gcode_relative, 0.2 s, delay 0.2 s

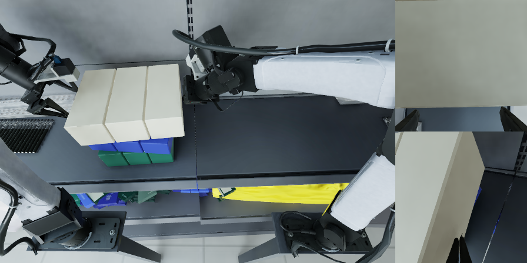R 334 44 172, 41 57 -72, 39 -82 -42, 0. L 304 365 187, 7 -49 -87, -100 -9 -3, 92. Camera -83 2 571, 59 1 -80, 1 -100 -1

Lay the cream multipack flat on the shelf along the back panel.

T1 G91 G1 X-2.3 Y4.2 Z2.6 A0.2 B0.3 C0.6 S0.0
T2 G91 G1 X0.3 Y-3.6 Z1.5 A-0.6 B-0.4 C-0.1 S91.8
